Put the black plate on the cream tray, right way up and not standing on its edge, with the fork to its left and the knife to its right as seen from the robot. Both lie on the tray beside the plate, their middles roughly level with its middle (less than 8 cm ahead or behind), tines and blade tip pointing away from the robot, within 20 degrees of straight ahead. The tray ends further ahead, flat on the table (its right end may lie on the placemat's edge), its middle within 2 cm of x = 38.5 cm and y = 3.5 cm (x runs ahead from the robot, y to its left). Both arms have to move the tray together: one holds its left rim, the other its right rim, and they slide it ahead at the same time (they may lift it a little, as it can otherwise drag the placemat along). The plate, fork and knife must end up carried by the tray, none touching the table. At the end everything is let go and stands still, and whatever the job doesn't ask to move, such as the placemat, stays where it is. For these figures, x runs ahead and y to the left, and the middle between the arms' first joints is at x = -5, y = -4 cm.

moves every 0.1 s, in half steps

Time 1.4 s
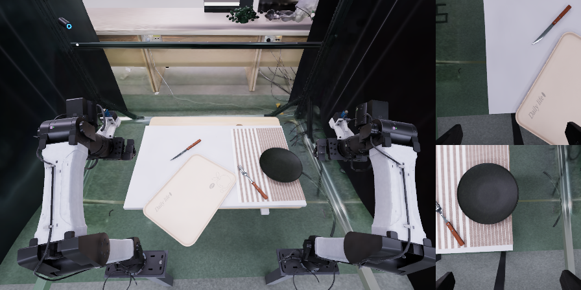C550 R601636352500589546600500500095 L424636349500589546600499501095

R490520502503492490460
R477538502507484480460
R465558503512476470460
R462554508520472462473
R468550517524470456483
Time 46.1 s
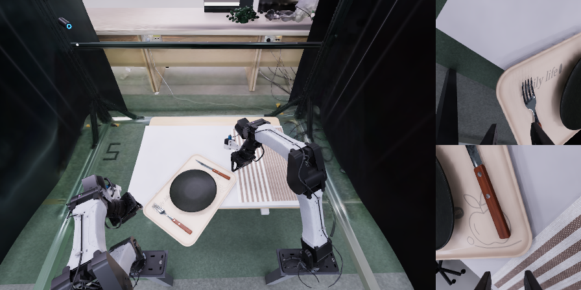C550 R527692371468593484573535559031 L431690321527591533570458558032

R505482507491498510500
R502482506491498510500
R507484506491498510500
R507482506493498509500
R504482505493498509500
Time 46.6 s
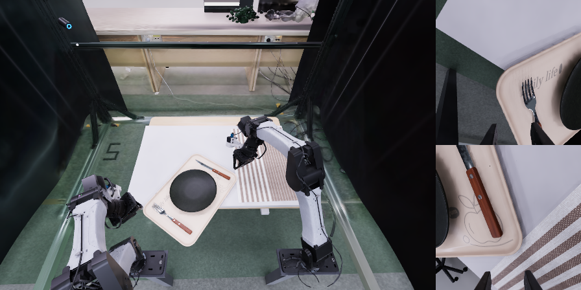C550 R529692373467593482573537558031 L431690321527591533570458558032

R501482502493498509500
R495484498495498510500
R493484494495498509500
R493486492495498509500
R493484492495498509500
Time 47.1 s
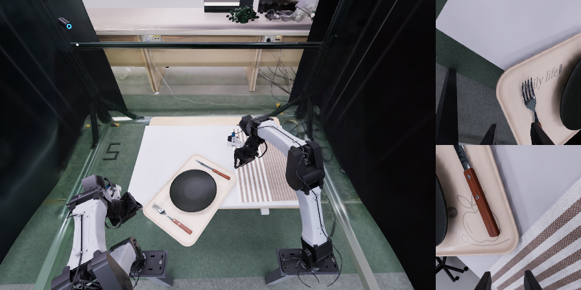C550 R530692374466592481572538557031 L431690321527591533570458558032

R491486493495498509500
R494486496497498508500
R496490500
R498494501
hold
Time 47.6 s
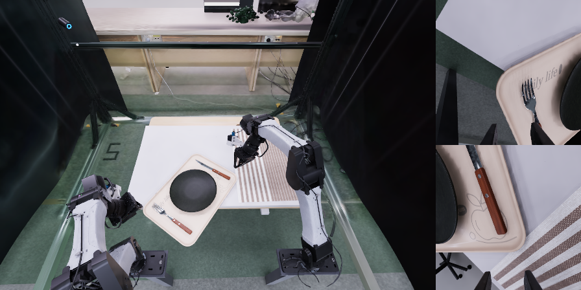C550 R529690373463591479570542557031 L431690322527590533570458558032

hold
hold
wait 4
R500524500 L500522500
R500546500 L503544501
R501566497 L503560503
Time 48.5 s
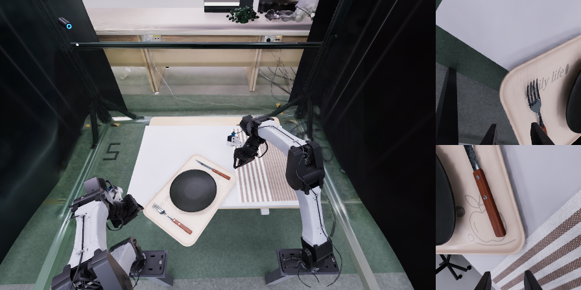C550 R529693373463590479570542557031 L432694320528591532570458558032

R500576496 L502560510
R496566500 L498548518505500502500
R493554503 L496536523508500503500
R491540504 L495524526509500505500
R492534501 L496518523508500503500
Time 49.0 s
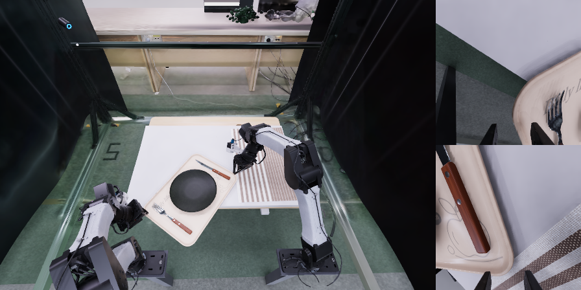C550 R529702373463590479570542557031 L433704321529591530570459559032

R493532498 L497514520508500503500
R491532495 L500514517
R491530493 L503514514
R491530488 L501514513
R491524488 L498508512
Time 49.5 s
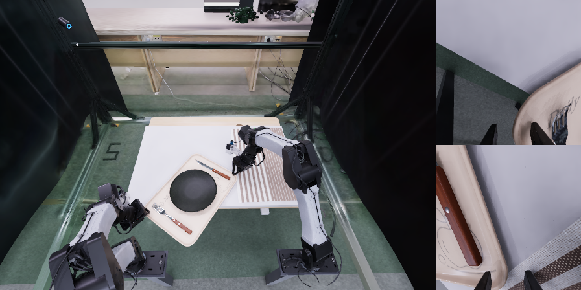C550 R528706373463590480570542558031 L433708323528591532570458558032

R494518490 L497504510
R494514490 L498500507
R494514490 L500498504
R494514491
R496514491
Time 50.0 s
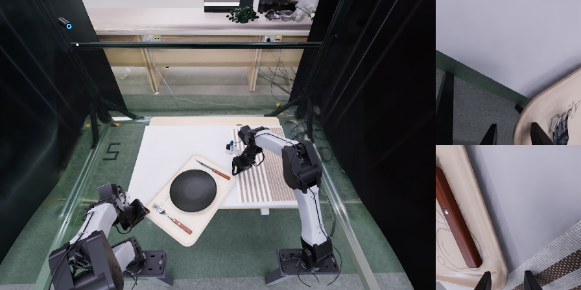C550 R528706373462590480570542557031 L433708324528590533570458558032

R496514491497500499484 L501500502500500500483
R497514488497500499484 L501500502500500500483
R497512488497500499491 L500500500500500500491
R501512491 L497502497
R503512490 L495502498
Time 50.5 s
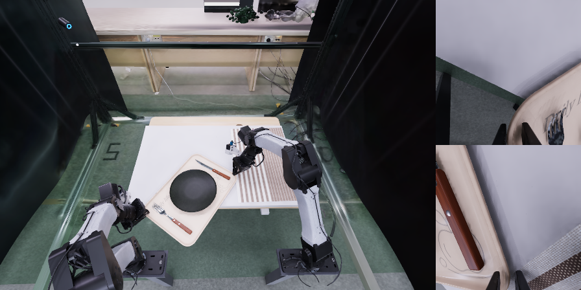C550 R527706373461590480570543557015 L434708324529590534570456557016

R503512490 L497502497
R503512490498500494493 L497502497499500503493
R503512490498500494493 L495502498499500503493
R505514491500498494500 L495502498497500503494
R508514493499498492500 L497502497497498503495
R508516493501498491500 L497502497499498503495
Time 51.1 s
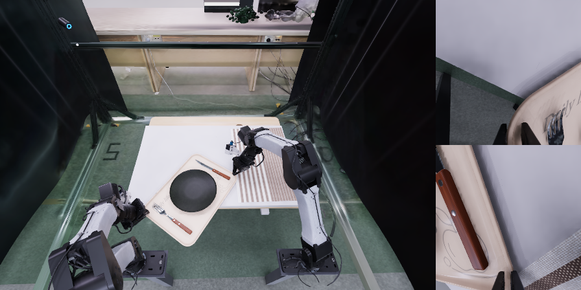C550 R526706373460589479570545556008 L434707324529590534570456556015

R508516493501498491500 L495502498
R507514495501498491493 L497502497498498501486
R508516493501498491492 L497502497
R509514494501498491500 L497502497
R506512493502498493500 L497502497
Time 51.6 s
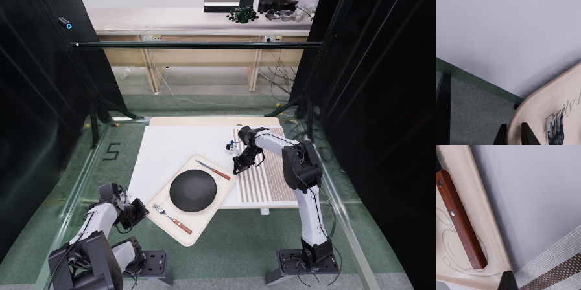C550 R527706373460589479570544556000 L434707324529590534570456556015

R506514493499498492500
R506514493499498492500
R506506493499498492500 L499494498
R507500495502498493500 L499488496
R507494495502498493500 L499482496
R507486495502498493500 L497476499
R507480495502498493500 L496470501
R507474495500498494500 L497468503
R507474497 L500472504
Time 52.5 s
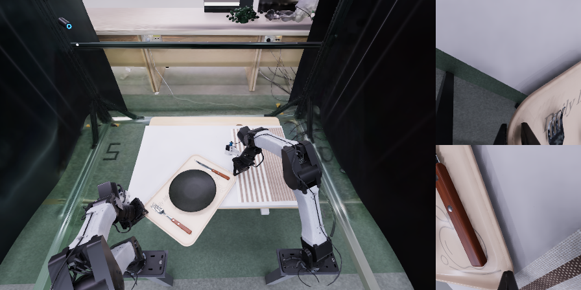C550 R527706371462590478570544556000 L434705323528591532571458557015

R506474504 L500478504
R506474509 L502482506
R506476510506500498500 L501484508
R506478509506500498500 L501484508
R506478509506500498500 L501484508
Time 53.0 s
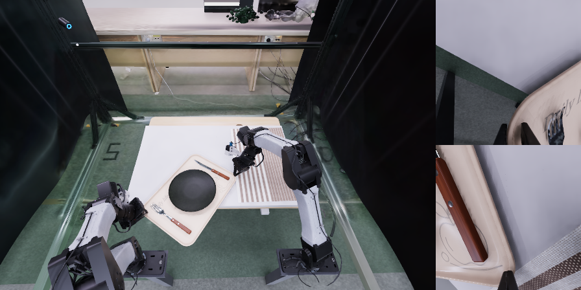C550 R527705371463590477571544556000 L433704323527591532571459557015

R504478509 L503486507
R504480509 L502488506
R502484506 L504492505
R503488503 L502494506
R501488504 L502496506
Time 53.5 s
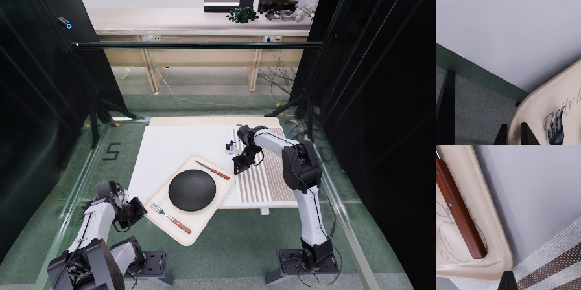C550 R527704372464591478571542556000 L433703323527591532571459557014

R500488504 L502496506
R499492503 L502496506
R499496503 L502496506
L502498506
L502498506
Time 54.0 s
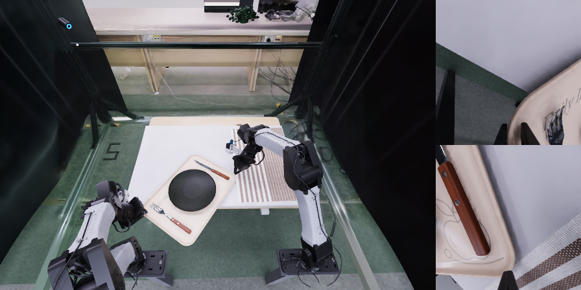C550 R527703372463591479571542556000 L433703323528591532571458557014

L502498506
L502498506
L501498504
L500498504
L500498504
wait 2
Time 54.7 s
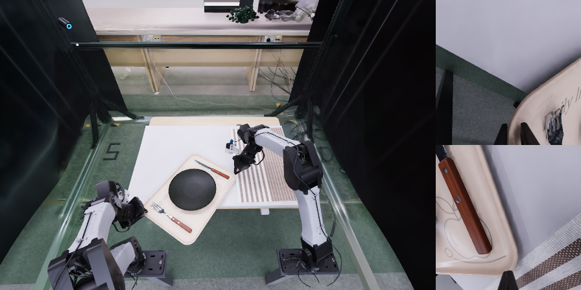C550 R527703372463591479571542557000 L434703323528590532570457557014

hold
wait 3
R504484500500500500532 L498506501
R508466503500500500532 L498510501
R507466502500500500521 L498510501
R509458501 L498514501
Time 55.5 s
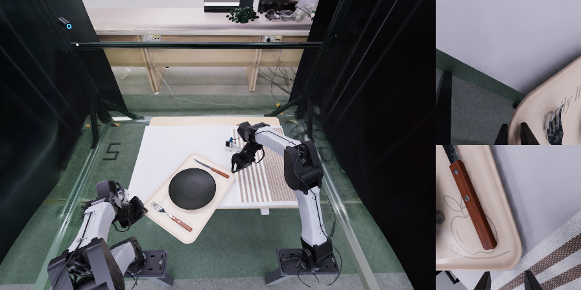C550 R527700373463591480570542558032 L434703324529590533570457557013

R514460497 L499518498
R514460497 L499520496
R514462497 L499520492
R510468494 L500522489
R510474492 L502522488
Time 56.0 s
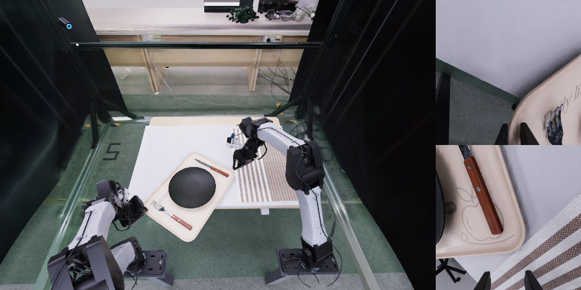C550 R528694374463591480570542558032 L434703325529589535570456556013

R510476492 L502524488
R509474494 L501528487
R509472496 L501530487494502502490
R508474499 L500528485494502502490
R509482494 L502526482493502503490
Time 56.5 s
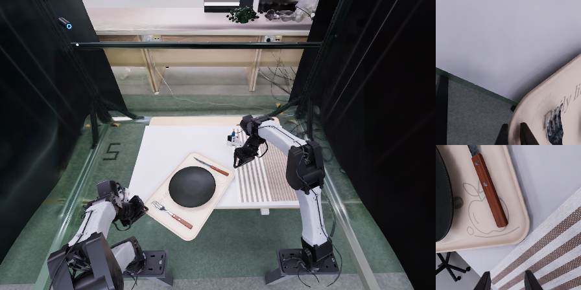C550 R529691374463591480570542558032 L434704326529589536569454556013

R509488494 L503524480493502503490
R506490493 L502524478491502504490
R506490493 L502524478491502504490
R505492496 L502522478491502504490
R503492497 L501520480491502504490
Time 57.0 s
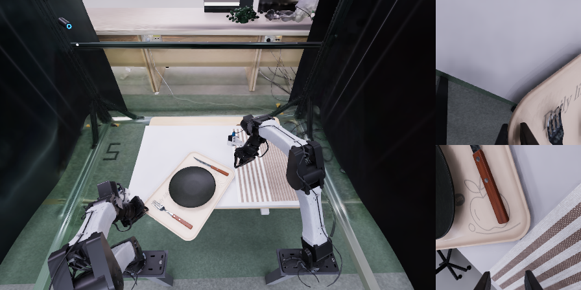C550 R529691373463591479570542557032 L434705326529588537570454555013

R504494499 L501516480491502504490
R502496499 L501514480491500504490
L501512480490500502490
L499510481491500504490
L498508484493500503490
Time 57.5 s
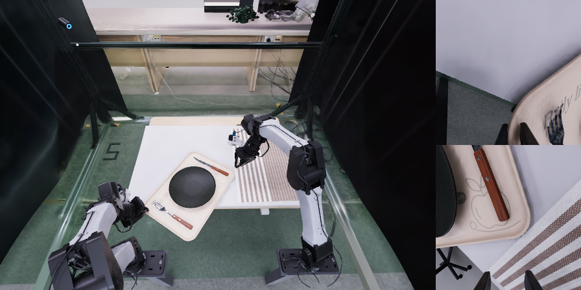C550 R530690373463591479571542557032 L434706326529588537570454555013

L498508484493500503490
L498508484492500501490
L500508483492500501490
L500508485492500501490
L501506487492500501490
L501506487494500500490
L501506487493498498490
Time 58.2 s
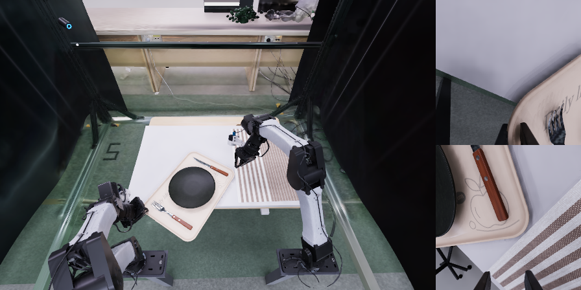C550 R530690373463591479571542557032 L433706326528589536571456555013

L502504488493498498490
L505504490
L503502492
L504502494
L503500497
